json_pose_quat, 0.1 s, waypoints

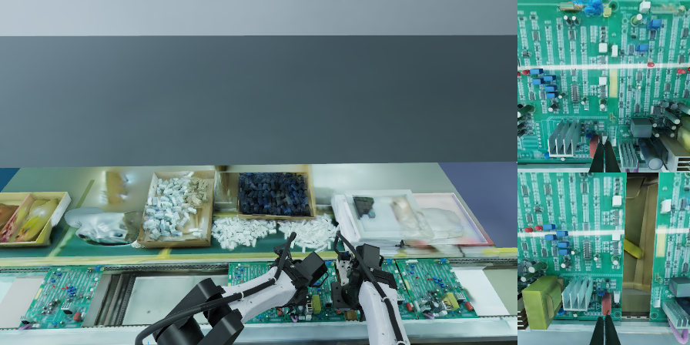R 177 -202 133, 20 4 -98, -2 -100 -5, 0. L 194 -38 130, 26 -1 -97, 0 -100 1, 0. Camera -92 49 947, 69 -2 -72, -3 -100 1
{"right": {"position": [0.177, -0.202, 0.133], "rotation": [0.023, -0.995, 0.012, -0.099], "gripper": 0.000}, "left": {"position": [0.194, -0.038, 0.130], "rotation": [0.004, 0.992, -0.002, 0.129], "gripper": 0.000}}

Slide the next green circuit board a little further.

{"right": {"position": [0.186, -0.253, 0.183], "rotation": [-0.004, -0.993, 0.002, -0.117]}, "left": {"position": [0.190, -0.023, 0.110], "rotation": [-0.001, 0.992, -0.003, 0.127]}}
